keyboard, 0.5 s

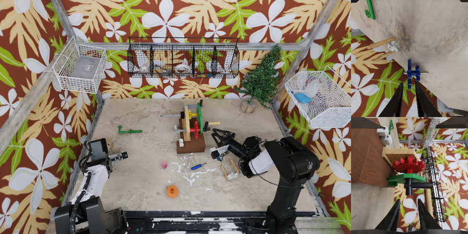R 194 735 516, -72 0 70, 0 -100 0, 35. L -348 787 387, -42 78 46, 25 59 -77, 20. Camera 874, 0 77 64, 100 0 0

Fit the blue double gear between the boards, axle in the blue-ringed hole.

L> a6 f9 w8 i1 z9
